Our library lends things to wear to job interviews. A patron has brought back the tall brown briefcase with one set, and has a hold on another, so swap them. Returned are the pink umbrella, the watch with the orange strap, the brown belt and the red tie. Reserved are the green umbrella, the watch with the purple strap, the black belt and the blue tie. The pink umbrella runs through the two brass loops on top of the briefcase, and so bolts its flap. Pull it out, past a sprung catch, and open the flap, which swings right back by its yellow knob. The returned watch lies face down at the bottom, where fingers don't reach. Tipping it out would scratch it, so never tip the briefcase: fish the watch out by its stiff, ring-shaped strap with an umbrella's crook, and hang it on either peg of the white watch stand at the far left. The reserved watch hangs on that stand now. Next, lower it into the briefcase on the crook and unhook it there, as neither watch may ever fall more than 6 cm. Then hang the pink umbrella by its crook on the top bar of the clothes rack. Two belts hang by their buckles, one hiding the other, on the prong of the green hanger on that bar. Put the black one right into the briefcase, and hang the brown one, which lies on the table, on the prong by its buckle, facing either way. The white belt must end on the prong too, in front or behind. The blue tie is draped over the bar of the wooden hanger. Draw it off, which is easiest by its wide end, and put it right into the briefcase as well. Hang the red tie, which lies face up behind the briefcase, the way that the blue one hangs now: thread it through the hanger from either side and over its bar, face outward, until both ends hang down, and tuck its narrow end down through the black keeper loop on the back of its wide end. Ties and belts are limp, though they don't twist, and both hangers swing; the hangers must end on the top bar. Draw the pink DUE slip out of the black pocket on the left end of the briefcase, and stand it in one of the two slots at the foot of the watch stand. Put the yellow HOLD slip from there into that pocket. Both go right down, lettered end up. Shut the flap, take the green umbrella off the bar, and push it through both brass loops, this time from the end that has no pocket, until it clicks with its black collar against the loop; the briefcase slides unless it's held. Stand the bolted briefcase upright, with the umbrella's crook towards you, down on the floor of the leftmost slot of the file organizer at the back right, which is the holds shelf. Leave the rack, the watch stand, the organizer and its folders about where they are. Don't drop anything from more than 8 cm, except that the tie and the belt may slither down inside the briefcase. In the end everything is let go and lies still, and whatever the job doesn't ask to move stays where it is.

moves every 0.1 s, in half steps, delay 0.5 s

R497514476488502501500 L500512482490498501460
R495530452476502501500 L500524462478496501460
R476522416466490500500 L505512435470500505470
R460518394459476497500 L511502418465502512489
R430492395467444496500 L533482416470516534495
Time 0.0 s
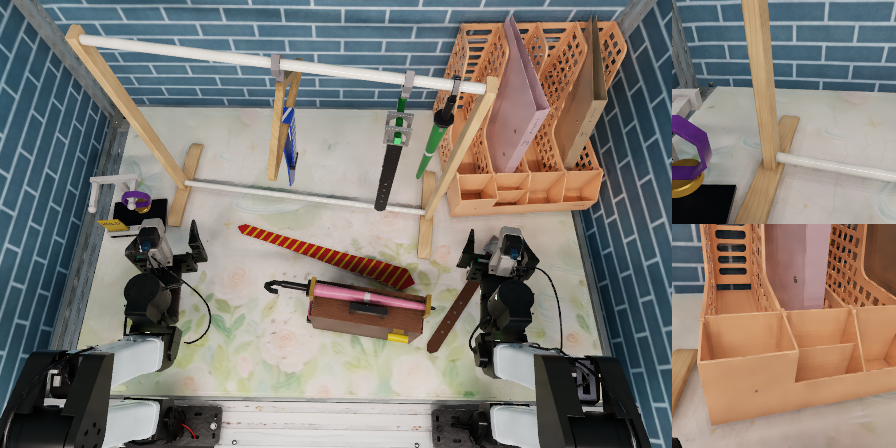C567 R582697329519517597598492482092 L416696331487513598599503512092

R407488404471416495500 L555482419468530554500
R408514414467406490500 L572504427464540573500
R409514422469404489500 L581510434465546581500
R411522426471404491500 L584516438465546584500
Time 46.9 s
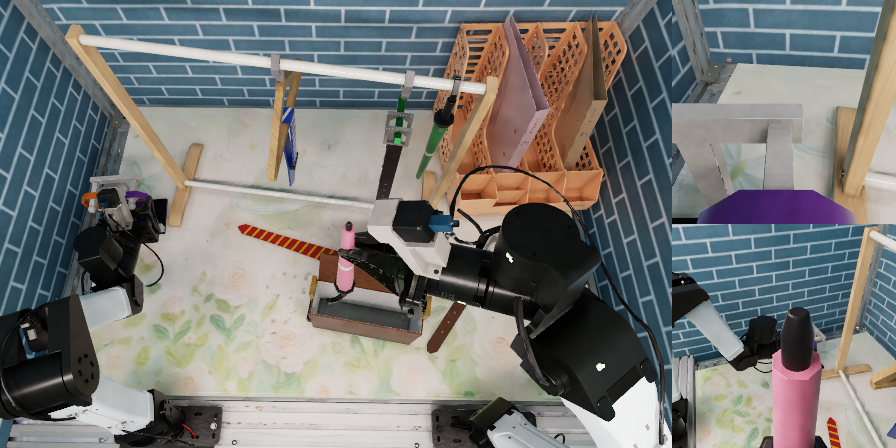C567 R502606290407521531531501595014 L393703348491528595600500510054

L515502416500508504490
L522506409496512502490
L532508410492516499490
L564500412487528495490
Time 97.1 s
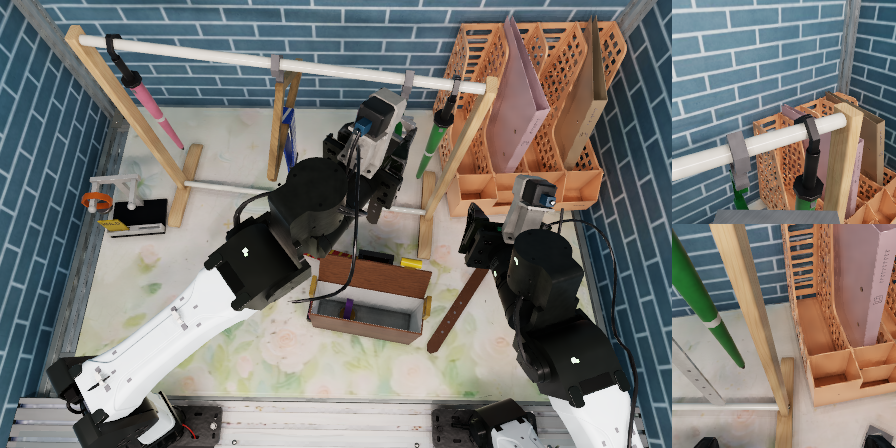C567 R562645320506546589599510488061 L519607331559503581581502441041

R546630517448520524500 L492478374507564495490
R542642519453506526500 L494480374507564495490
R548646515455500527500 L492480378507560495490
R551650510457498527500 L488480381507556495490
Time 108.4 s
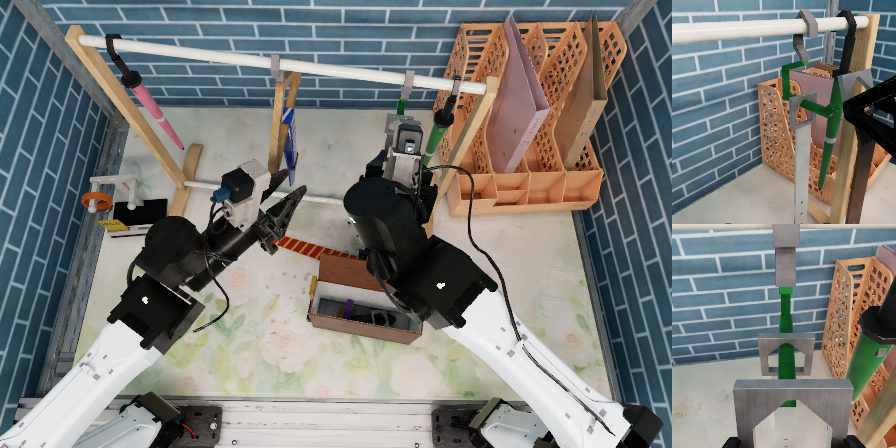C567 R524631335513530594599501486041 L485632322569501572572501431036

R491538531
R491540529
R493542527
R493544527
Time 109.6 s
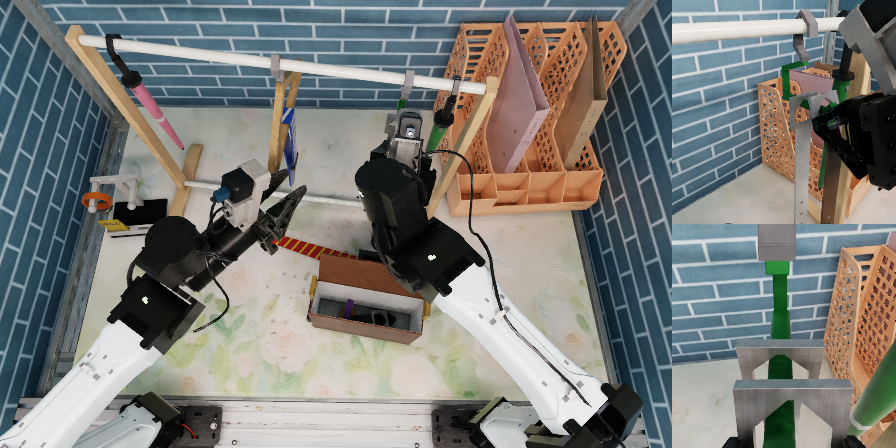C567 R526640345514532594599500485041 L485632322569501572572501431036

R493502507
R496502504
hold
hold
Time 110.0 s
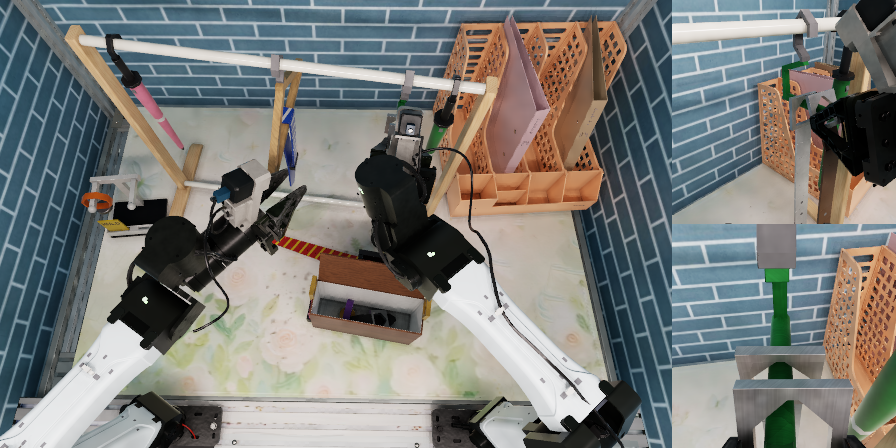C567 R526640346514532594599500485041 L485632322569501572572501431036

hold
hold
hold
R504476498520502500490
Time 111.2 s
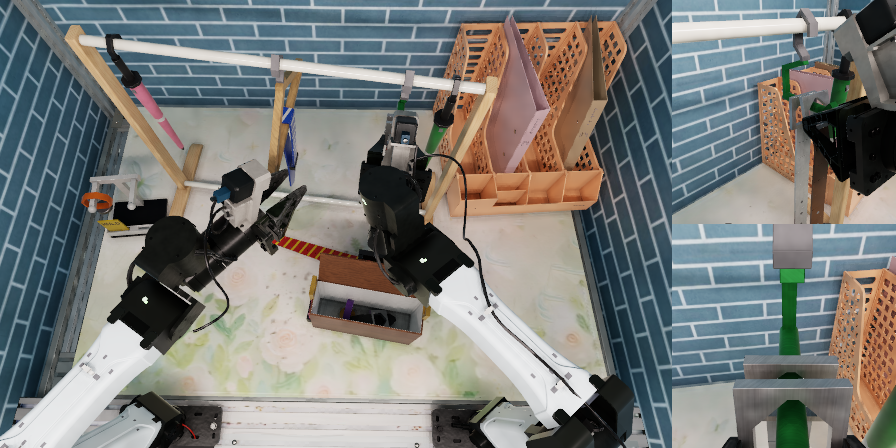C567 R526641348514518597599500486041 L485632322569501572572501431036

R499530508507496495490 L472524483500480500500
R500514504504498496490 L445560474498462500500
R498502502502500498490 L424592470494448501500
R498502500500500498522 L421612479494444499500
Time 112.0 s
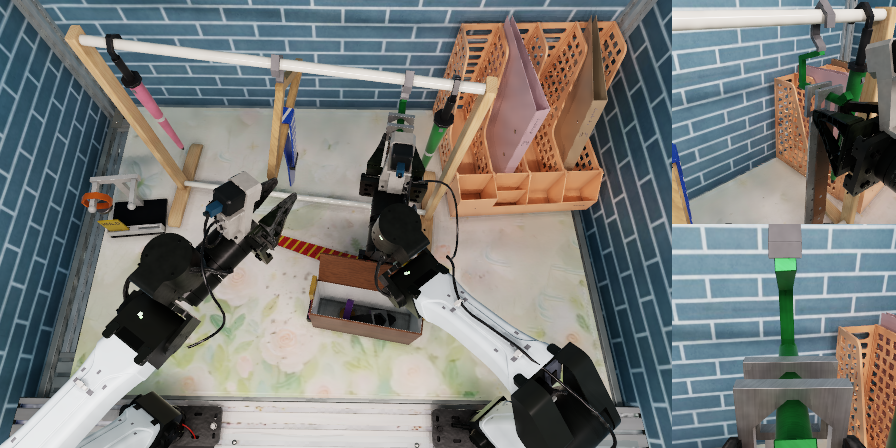C567 R526642349514489598599500485041 L480637319562502579579501438036

R496512500 L483608584501464492500
R501512474496502498500 L492592591505468491500
R506512445498506500500 L495574593509470489500
R502516413498506500500 L501570582507474491500
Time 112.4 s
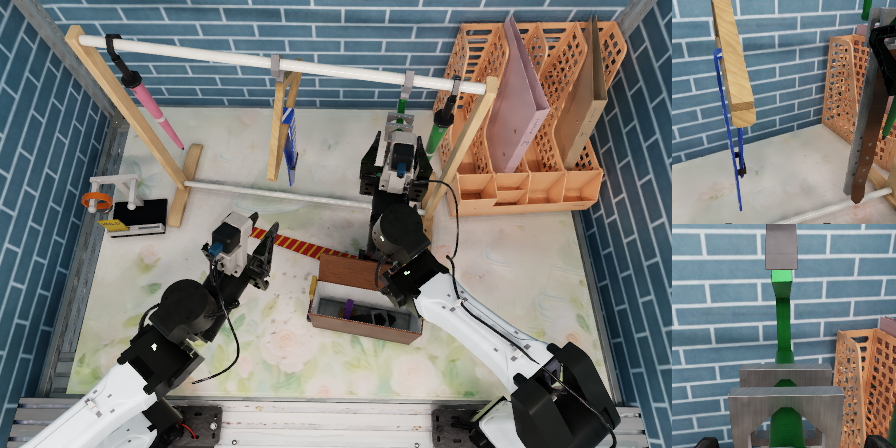C567 R526641349515488598599501485061 L471659318539508592592500461036

R495504390500502502500 L507562576505478491500
R512508392492498501500 L504538554507484493500
R533526402482498498500 L500530536505488493500
R560548423467484494500 L498510516504492496500
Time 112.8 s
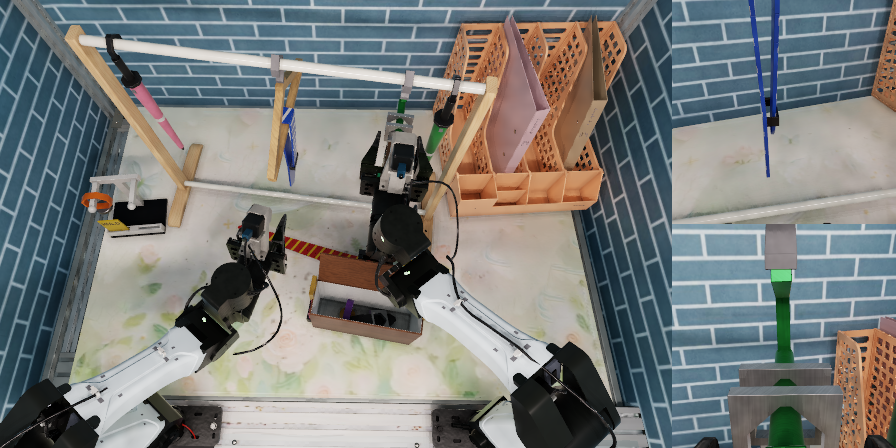C567 R526643348515489598599500485061 L472680331525515596597503474036

R571568437455468491500 L499500506504496496500
R584568440449460492500
R586568438445456494500
R577552433449452498500 L496502500
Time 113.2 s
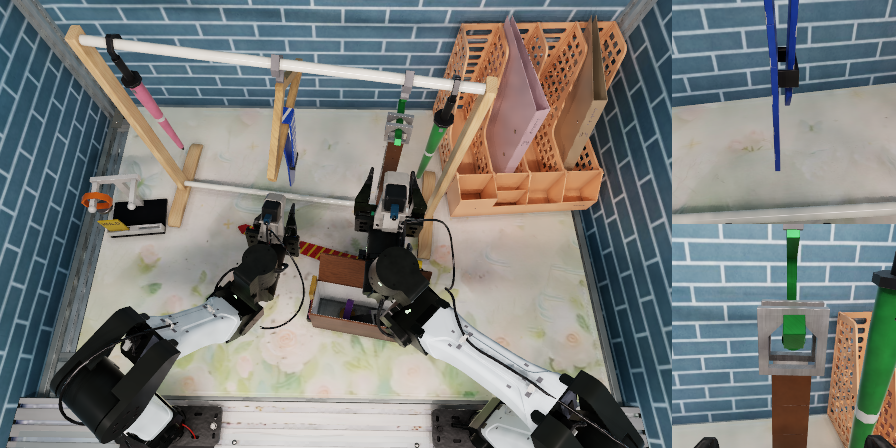C567 R524646333511491599599498489061 L474693342516518597599503484036

R570544430452448499500 L498504500
R573532435460456501500 L496504498
R574512441468464502500 L498506498
R558502463478478501500 L498510498
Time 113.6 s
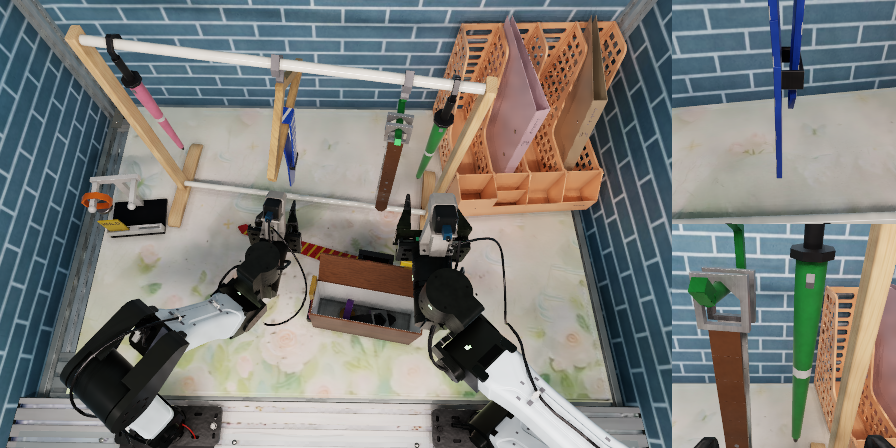C567 R540646324502504600600497498061 L474694343514516598599502485036

R544500483486488502500 L498510498
R509506491490486501500 L498510498
R493504493494488501500 L500506496
R487502493496490500500 L500506496
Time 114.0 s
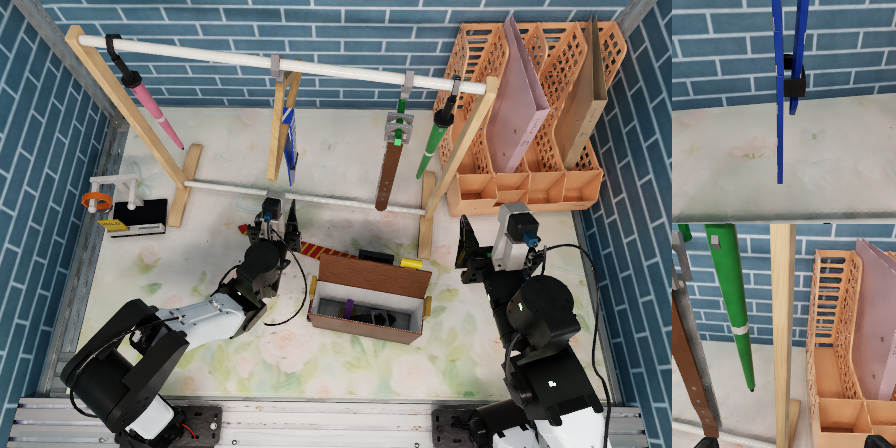C567 R564647316490520597600499510061 L474693344514515598599501486036

R487496491500494500500 L498506498
R491494493 L500506496
R493494493 L500506498
R497496494 L500504498
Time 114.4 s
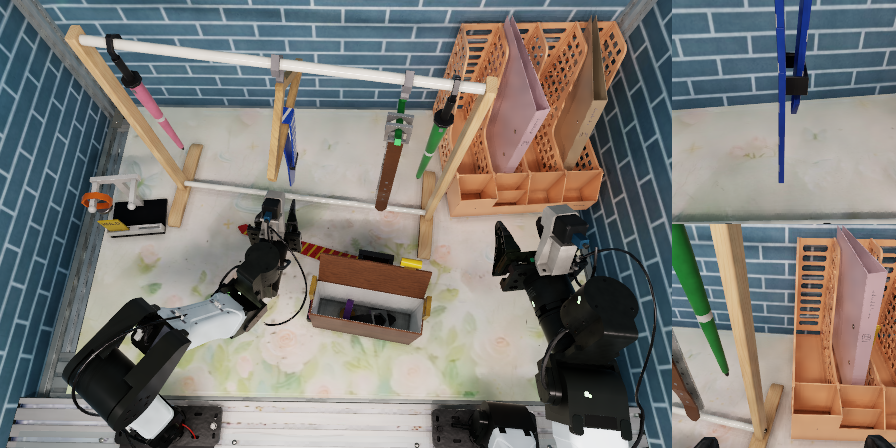C567 R571646315488524596599500512061 L474693344514515598599501486036

R498498496
hold
hold
hold
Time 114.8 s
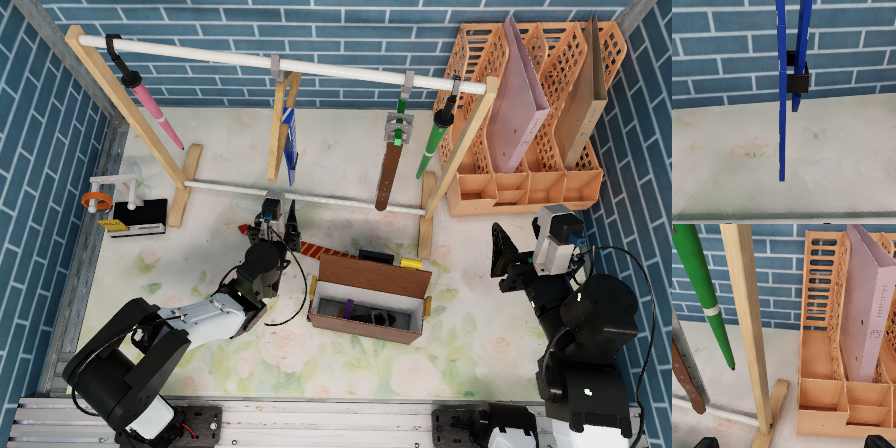C567 R570647315486525596599501514061 L473694344514515598599501486036

L510504513500504502500
L519508528500510504500
L522516550498510504500
L524512568498508504500
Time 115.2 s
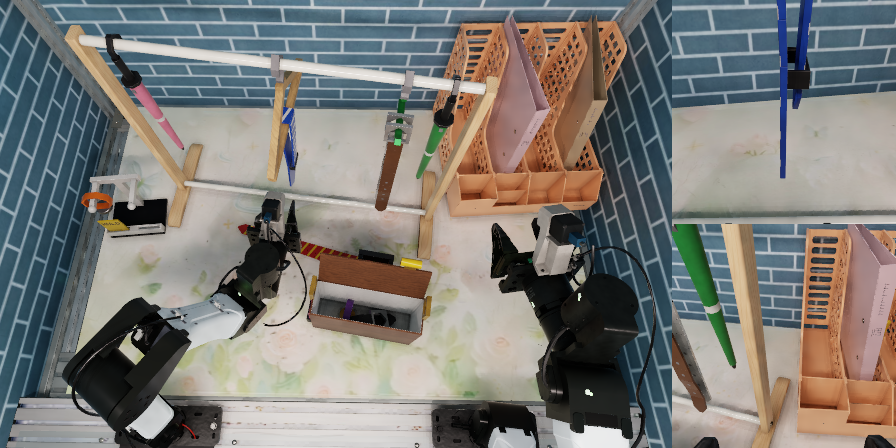C567 R570647314486526595599501514061 L473694343514515598599501486036

L523504576500508502500
L521504574500506504500
L513496561504502500500
L508486551506498497500
L506482532506500497500
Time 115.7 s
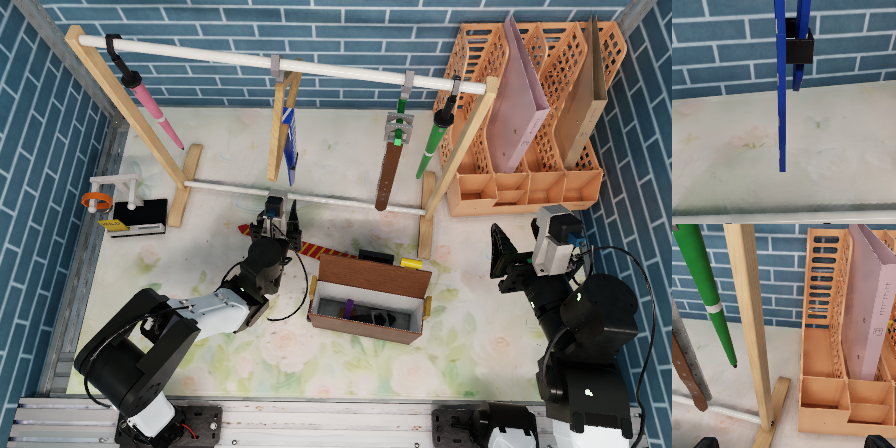C567 R570647314486526595599501515061 L474698347514518597599502486036

L506480521506502497500
L505484511504502500464
L507486511504502500464
L507486511504502500487
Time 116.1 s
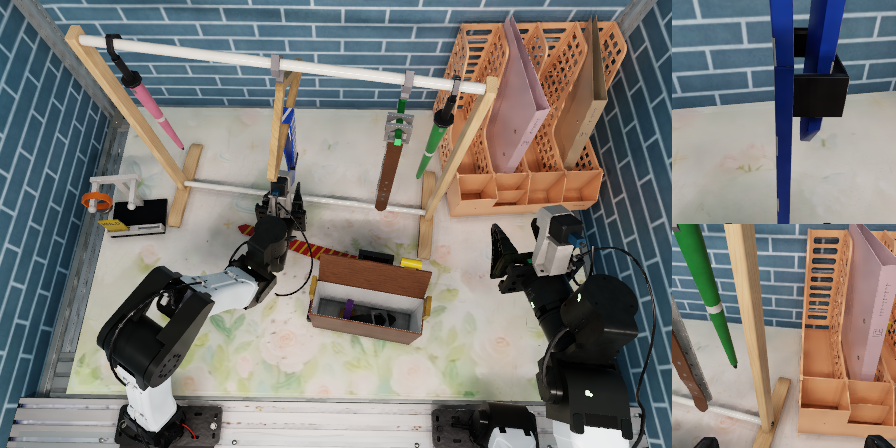C567 R570647314486526596599501515061 L475700359513517598599502487036

L507486509
L505488509
L505490506
L500510500
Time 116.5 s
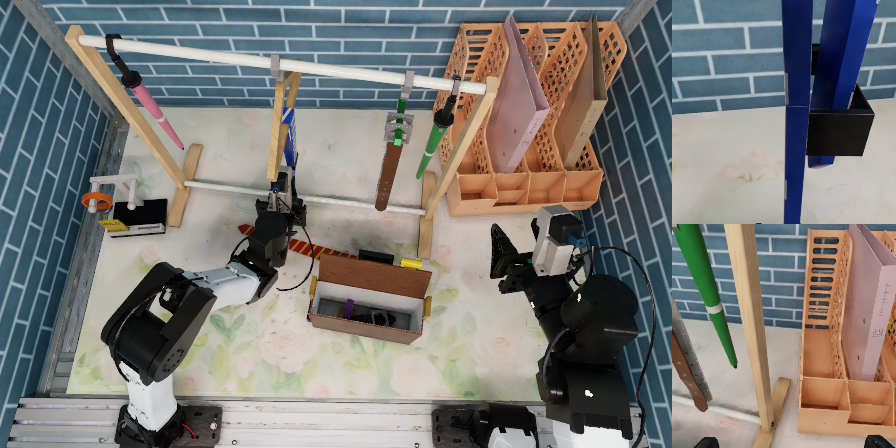C567 R570647314486526596599501515061 L475699360513517598599501487008

L497530494504502500497
L479542492503498512497
L463548492505496524497
L426524488507490542497
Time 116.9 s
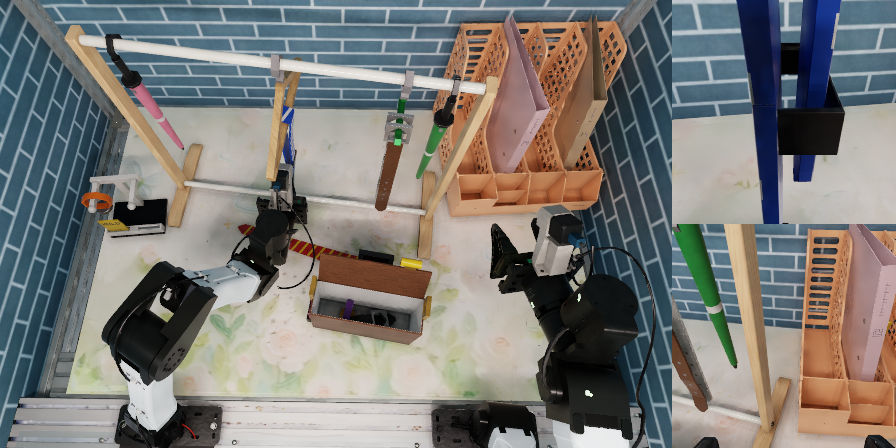C567 R570647314486526596599501515061 L476698361513515598599501487003

L400498489510486553497
L386490487509486561497
L386486485507488566497
L385470479507486566497
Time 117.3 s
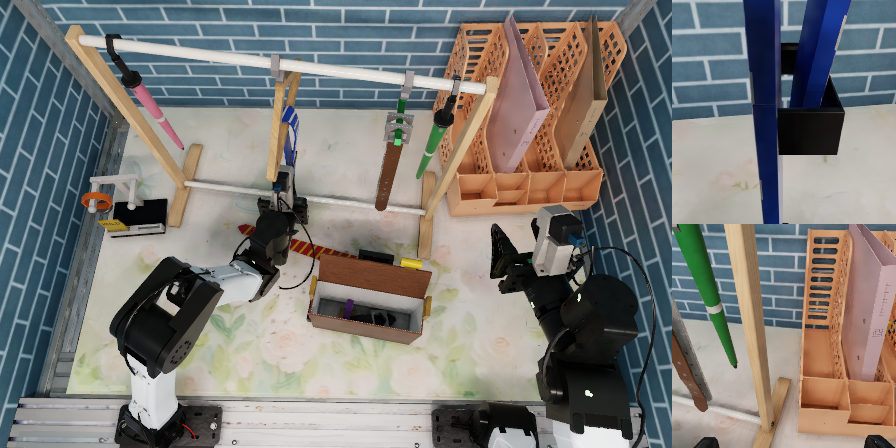C567 R570647314486526596599501515061 L475701361513514598599502487003

L384458475506484566497
L387450467497482565497
L391448460491482565497
L404436453487484562497
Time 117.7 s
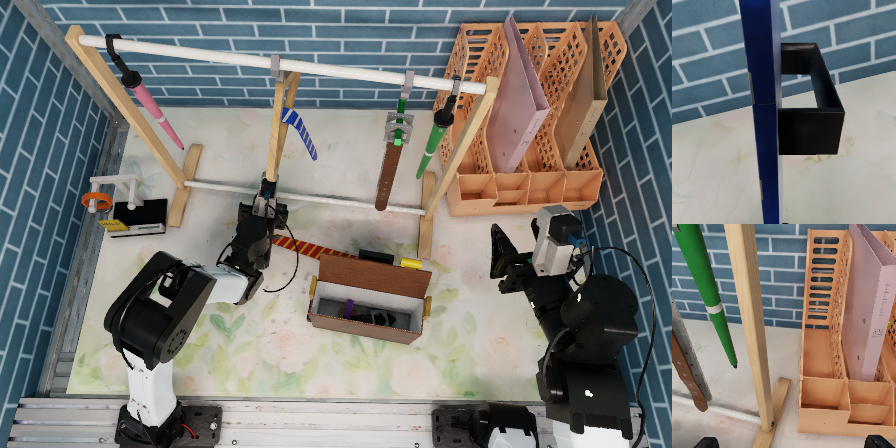C567 R570647314486526596599501515061 L457707361501516599595531494003

L410436450485484560497
L413434447484484558497
L415438447484484558497
L418436449482484556497
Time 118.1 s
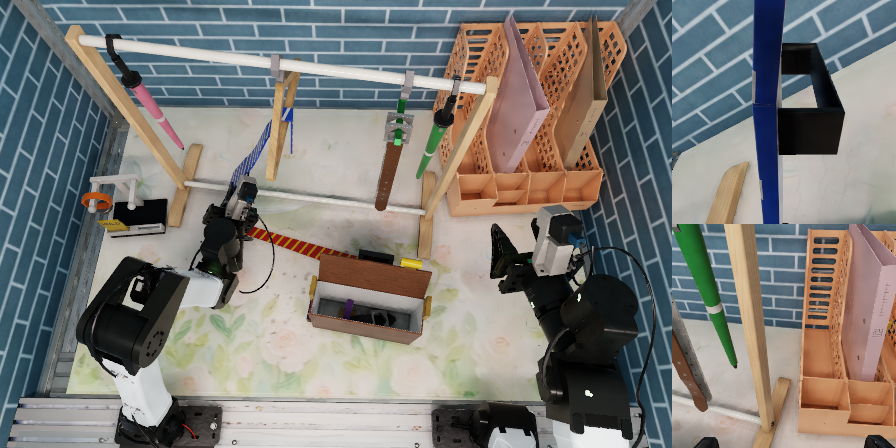C567 R570647314486526596599501515061 L441704358489515598583556500003

L422432451480484557497
L430420452480484555497
L436412455482482552497
L451404457482484550497
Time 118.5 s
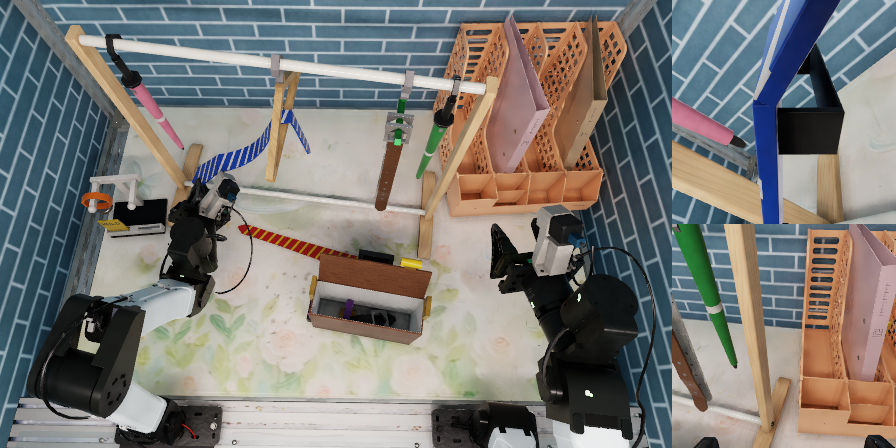C567 R569647314486526596599501515061 L426689352477512596562579505003

L459396460481484548497
L475392459481486546497
L485392459481488544497
L489392459479488543497
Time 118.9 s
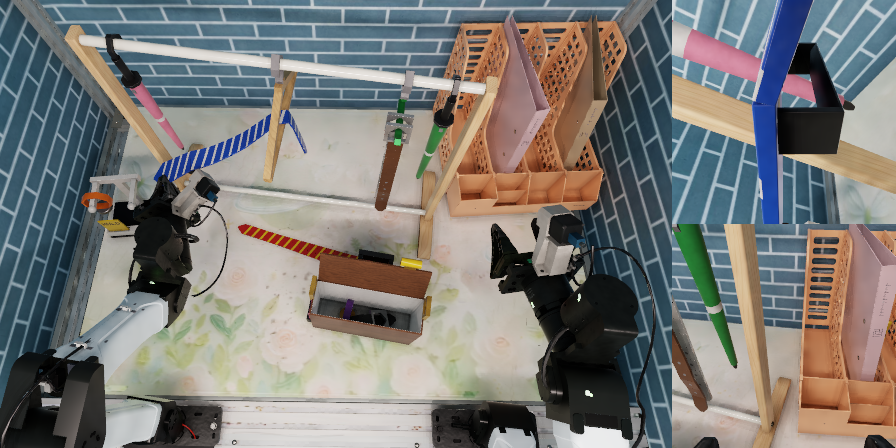C567 R569647314486526596599501515061 L416677347468510594542591505003

L487394459479488543497
L489394459480488540497
L487394457480488540497
L492404469478488539497
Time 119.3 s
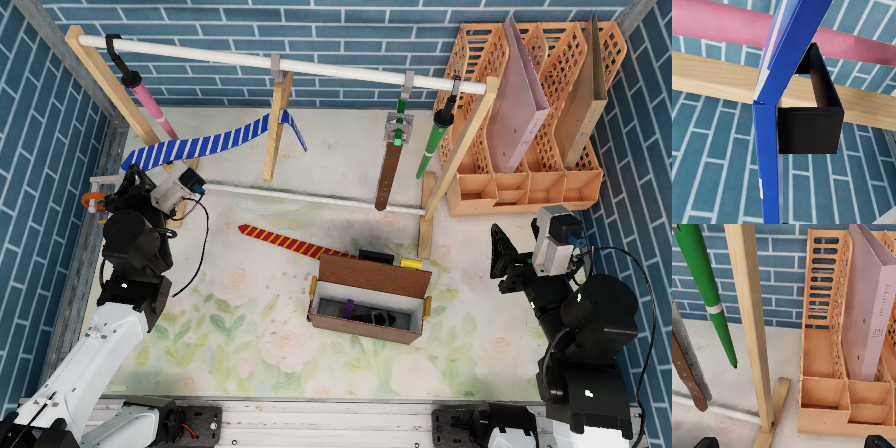C567 R569647314486526596599501515061 L411658343461505592520598503003

L496412480476490537497
L498410482478490533497
L500410486477492531497
L502406486481492526497
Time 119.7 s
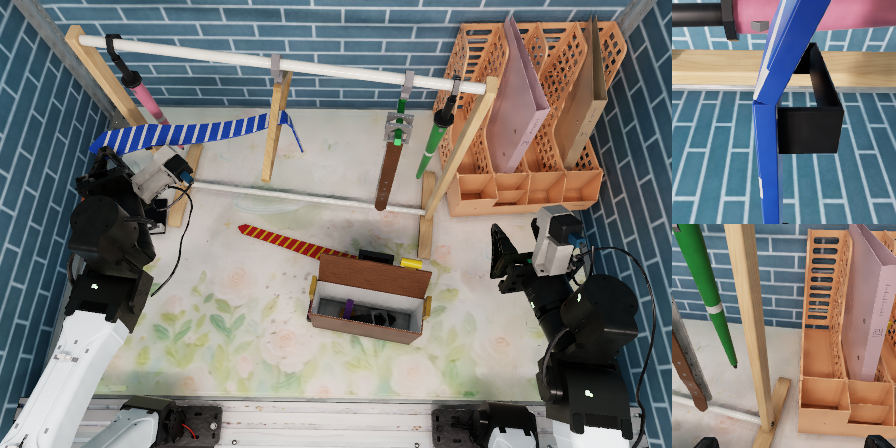C567 R569647314486526596599501515061 L409637339456502590498600497003

L506402483483494524497
L498406484486496520497
L492414485488498517497
L488430485487500514497
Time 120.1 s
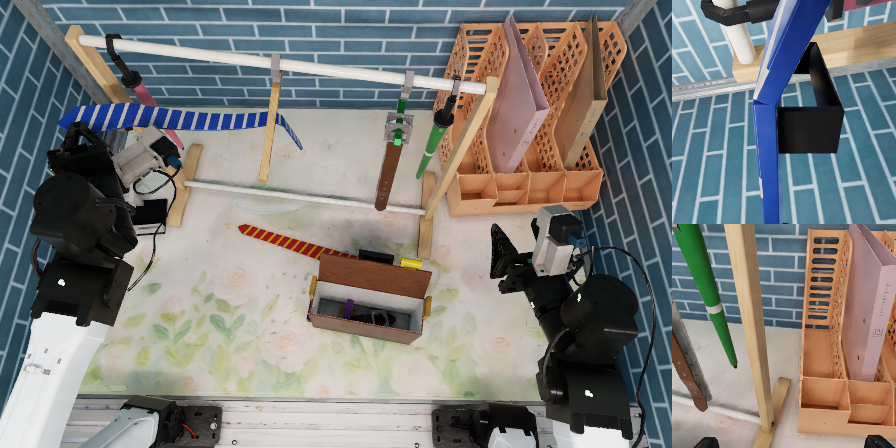C567 R569647314486526596599501515061 L410621338454500589484598491003

L488440487487504510497
L478446484491504507497
L474446483492504503497
L473446479500502500497
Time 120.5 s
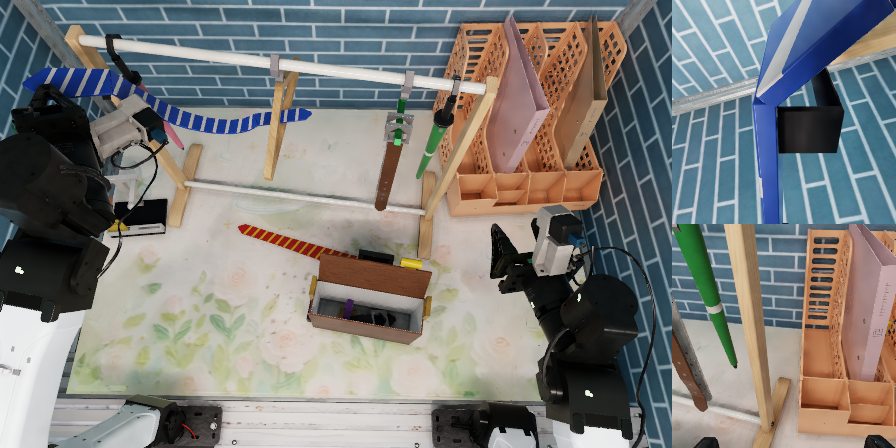C567 R569647314486526596599501515061 L411602337454498589473596488003

L479446476506500497497
L492474483
L499492490
L504504496
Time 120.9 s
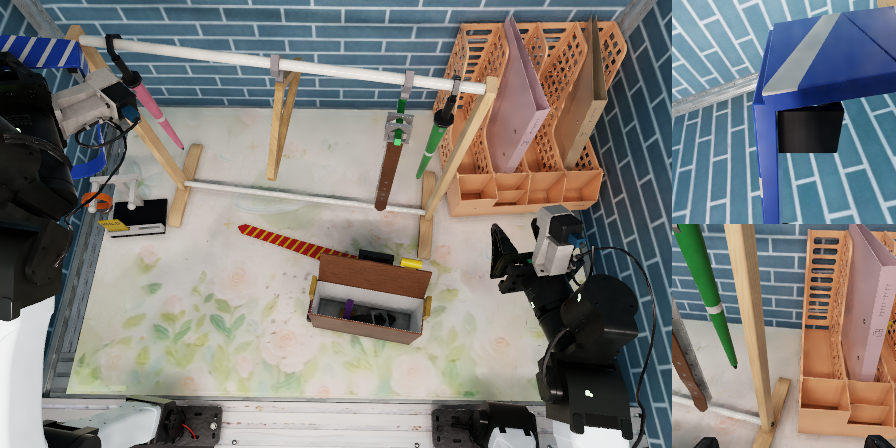C567 R569647314486526596599501515061 L407588336453498588469594486003

L502504498
L501500494
L501496492
L499496492
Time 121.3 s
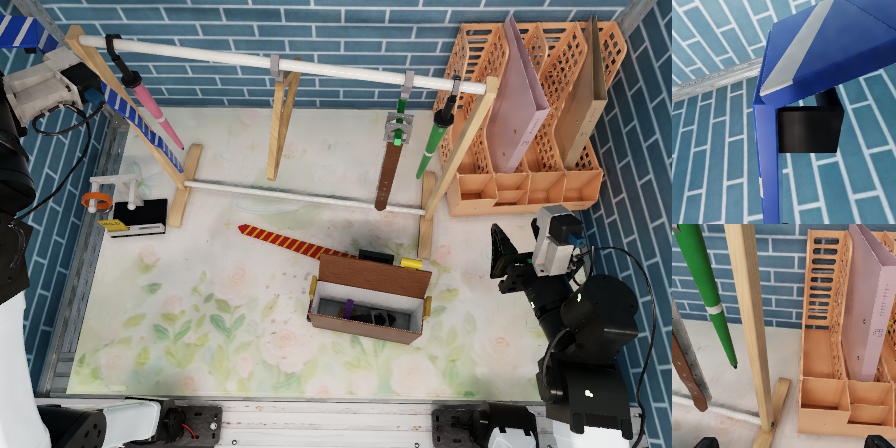C567 R569647314486526596599501515061 L403580333452495588469594489003

L499494492
L501494492
L501494492
L501494494
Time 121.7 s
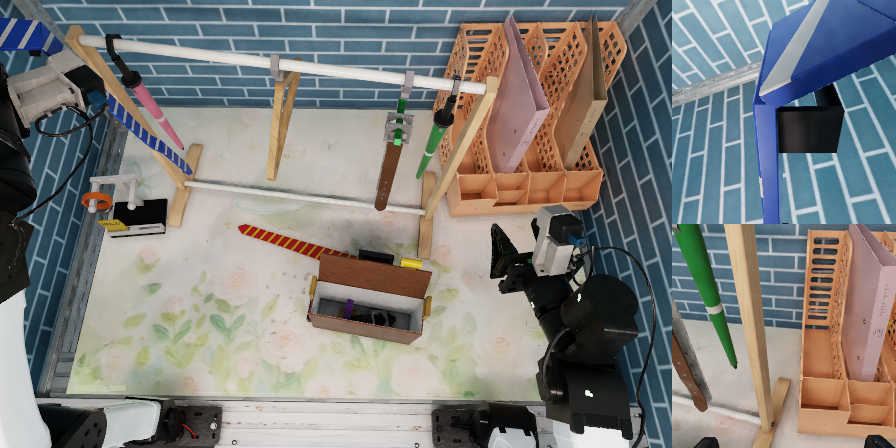C567 R569647314486526596599501515061 L404581334453496588469594487003

L501494494
L501494494
L501496494
L500498496
